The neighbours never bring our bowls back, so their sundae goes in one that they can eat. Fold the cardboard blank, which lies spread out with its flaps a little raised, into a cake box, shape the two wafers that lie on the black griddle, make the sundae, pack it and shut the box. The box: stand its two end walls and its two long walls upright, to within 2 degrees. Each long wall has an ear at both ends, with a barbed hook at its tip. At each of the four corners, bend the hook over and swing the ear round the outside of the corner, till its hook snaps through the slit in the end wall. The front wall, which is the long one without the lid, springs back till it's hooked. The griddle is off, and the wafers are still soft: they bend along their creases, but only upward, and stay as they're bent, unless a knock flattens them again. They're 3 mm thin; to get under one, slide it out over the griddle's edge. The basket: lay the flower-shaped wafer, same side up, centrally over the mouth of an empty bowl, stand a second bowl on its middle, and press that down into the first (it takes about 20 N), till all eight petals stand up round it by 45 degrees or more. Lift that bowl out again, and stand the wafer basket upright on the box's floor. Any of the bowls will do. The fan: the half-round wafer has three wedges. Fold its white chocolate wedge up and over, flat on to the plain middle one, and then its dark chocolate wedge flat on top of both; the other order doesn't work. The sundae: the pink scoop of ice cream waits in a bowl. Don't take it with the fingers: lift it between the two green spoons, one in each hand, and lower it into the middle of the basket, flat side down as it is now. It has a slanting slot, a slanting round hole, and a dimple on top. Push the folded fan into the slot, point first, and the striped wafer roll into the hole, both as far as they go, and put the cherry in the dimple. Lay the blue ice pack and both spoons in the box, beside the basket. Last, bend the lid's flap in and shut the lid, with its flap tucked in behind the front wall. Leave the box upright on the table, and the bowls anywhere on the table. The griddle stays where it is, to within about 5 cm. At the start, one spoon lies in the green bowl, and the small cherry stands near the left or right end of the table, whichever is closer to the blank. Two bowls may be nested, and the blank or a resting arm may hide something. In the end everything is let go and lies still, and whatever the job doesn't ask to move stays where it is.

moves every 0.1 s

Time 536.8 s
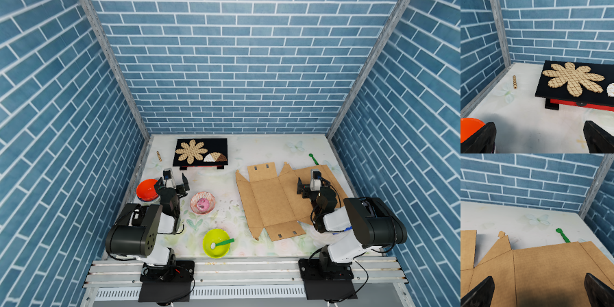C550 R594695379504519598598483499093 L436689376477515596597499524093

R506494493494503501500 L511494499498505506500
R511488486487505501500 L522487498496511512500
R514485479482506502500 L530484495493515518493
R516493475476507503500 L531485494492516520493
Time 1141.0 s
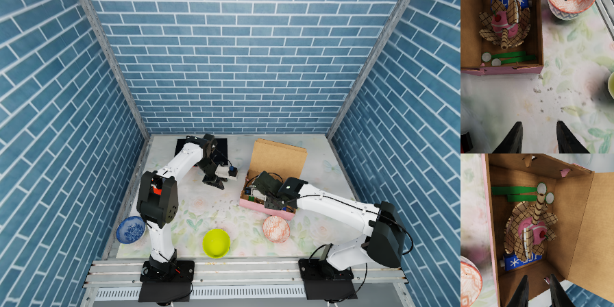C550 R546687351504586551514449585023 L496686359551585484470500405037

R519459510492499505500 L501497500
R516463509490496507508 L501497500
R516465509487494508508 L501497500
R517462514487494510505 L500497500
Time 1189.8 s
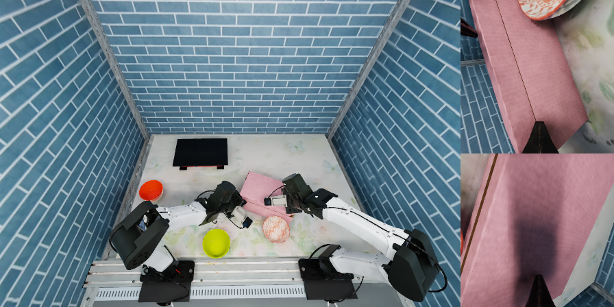C550 R560696349487586550490449585000 L519701348567562541452578460000

R507526490494500495500 L504495501
R507527489493500495500 L504494502
R508527487492500495500 L504495502
R508526486491499494500 L504495501
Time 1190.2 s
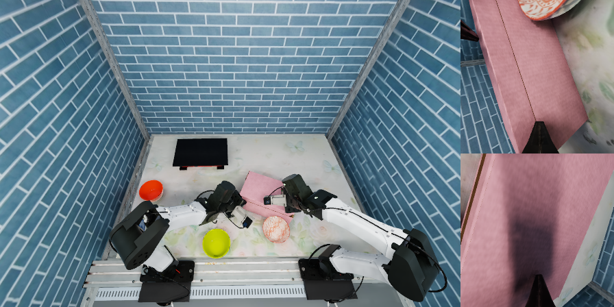C550 R560696350487584553491446584000 L519701348567562540452578460000

R507520486491499496500 L504495502
R505513487492499497500 L504495501
R505514487492498497500 L499497490501502500500
R504514487492498497500 L495499479500502501500
R506523485491499495500 L492499473
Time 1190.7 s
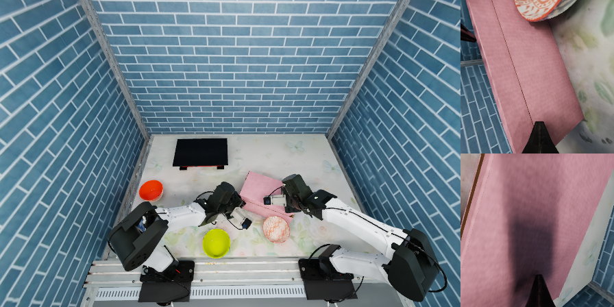C550 R560696350487584553491446584000 L518702345567563540451578460000

R508531483490499494500 L491496472
R507528485491499495500 L491490476
R506524486491499496500 L491489480
R506523485491498496500 L492490483
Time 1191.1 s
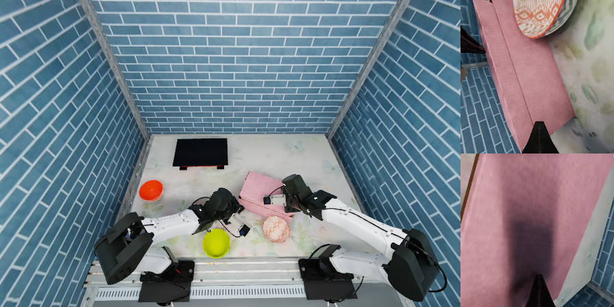C550 R560697351486583554492445583000 L517698339568561541452579462000

R506524484491498496500 L494492486
R506524484491498496500 L495495489
R506525484490498496500 L496495490498500502500
R506526484490498496500 L497491492
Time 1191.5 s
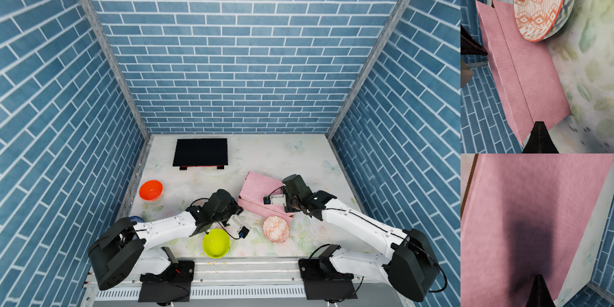C550 R560697351486583555492444583000 L515697337567562540451578460000

R506526484490498496500 L499487493500501499500
R506527484490498496500 L500485494
R506527483490498496500 L501486496
R506527483489498495500 L502488496
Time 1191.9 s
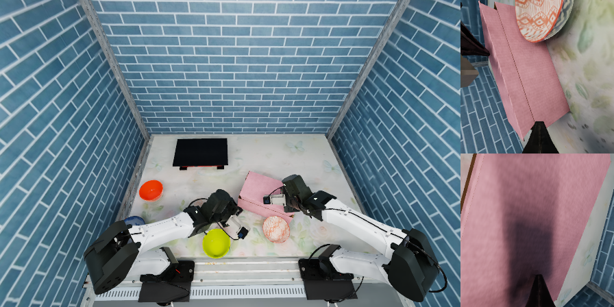C550 R559697352485582555492443582000 L514695336567562540452578460000

R506527482489498495500 L503489497
R507527482489498495500 L503489497
R507527482489498495500 L503489497
R507527482489498495500 L503489497
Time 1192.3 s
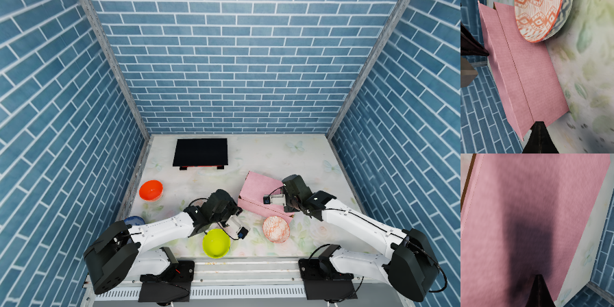C550 R559697352485582555492443582000 L514695336567563540451578460000

R507527482489498495500 L503489497
R507527482489498495500 L503489497
R507527482489498495500 L503489498
R507526483489498495500 L503490499
R507526483489498495500 L502494499
